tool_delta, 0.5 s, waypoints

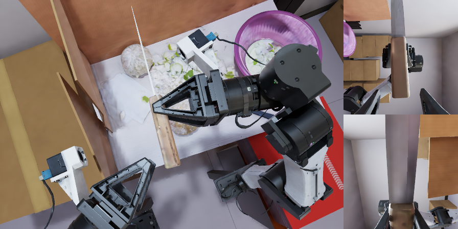R -16 391 87, -98 1 -18, 1 100 -3, 30. L -39 388 -1, 64 0 77, -1 -100 1, 59. Camera 999, 0 98 20, 100 0 0

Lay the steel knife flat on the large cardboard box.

R498499499500500499470 L508499549501500500499
